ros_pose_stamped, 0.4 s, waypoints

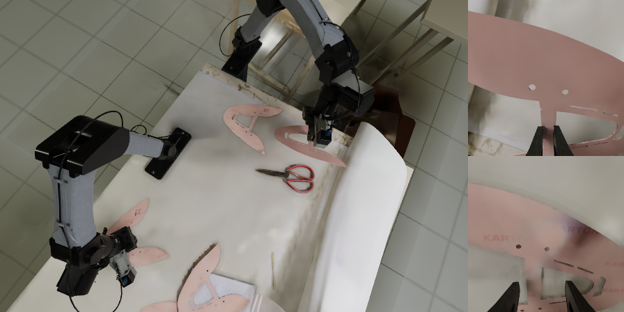R 75 -575 21, 0 0 -100, -50 -87 0, 47. L 404 2 130, 15 -46 -87, -93 -35 3, 13. Camera 342 -362 787, -16 26 -95, 85 53 0
right_pose: {position: {x: 0.0755, y: -0.5750, z: 0.0205}, orientation: {x: 0.966, y: -0.258, z: 0.001, w: 0.002}}
right_gripper: {position: 0.0470}
left_pose: {position: {x: 0.4039, y: 0.0018, z: 0.1304}, orientation: {x: 0.799, y: -0.547, z: 0.199, w: 0.153}}
left_gripper: {position: 0.0126}

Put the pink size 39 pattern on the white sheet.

right_pose: {position: {x: 0.0738, y: -0.5629, z: 0.0088}, orientation: {x: 0.966, y: -0.257, z: -0.008, w: -0.014}}
right_gripper: {position: 0.0397}
left_pose: {position: {x: 0.4039, y: 0.0017, z: 0.1305}, orientation: {x: 0.799, y: -0.547, z: 0.199, w: 0.153}}
left_gripper: {position: 0.0055}
